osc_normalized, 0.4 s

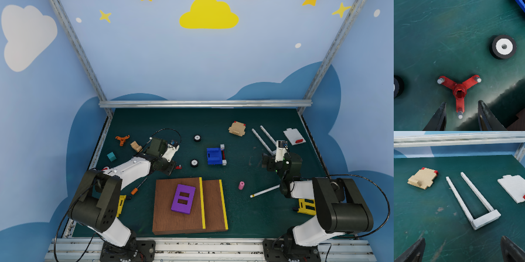R 384 -312 78, 90 0 -45, -1 -100 -1, 92. L 346 169 53, 43 -26 -86, -51 -86 0, 37. Camera -126 36 892, 63 1 -78, 0 -100 -1

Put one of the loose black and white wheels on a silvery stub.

[0.000, 0.000, 0.000, 0.000, 0.000, 0.000, -1.00, 0.000, 0.001, -0.002, 0.000, 0.000, 0.000, 0.22]
